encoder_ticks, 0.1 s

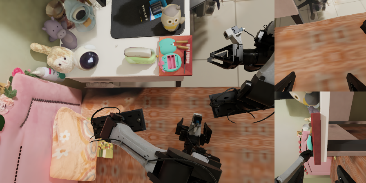R joints -37 153 48 -76 -66 -91, 179 -171 187, 23 97 1, -1 1 -100, 57. L joints -123 144 58 -14 -42 -104, -55 -63 35, 63 -26 -73, -39 -92 -1, 95. Camera -2 2 905, 15 18 -97, -18 -96 -21
1626,3786,2589,1186,1296,1018,57,645,3686,2710,1883,1571,861,95

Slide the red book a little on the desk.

1602,3762,2583,1175,1339,1025,58,645,3686,2710,1883,1571,861,95
